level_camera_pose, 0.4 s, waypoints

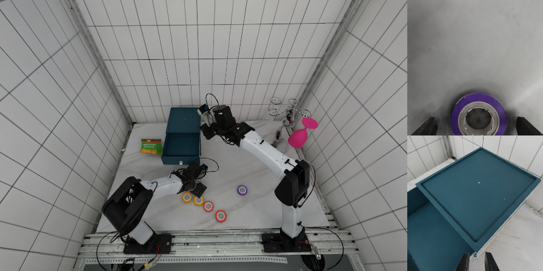R -9 597 558, -58 54 61, 73 1 69, 18. L -41 857 368, 24 92 32, 79 1 -62, 79. Camera 875, -1 76 64, 100 1 0
R498649390442554561573501569018 L490714342524592532579501438079

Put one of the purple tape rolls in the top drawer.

R519658369437558551563499578042 L491714343526591533579500439080
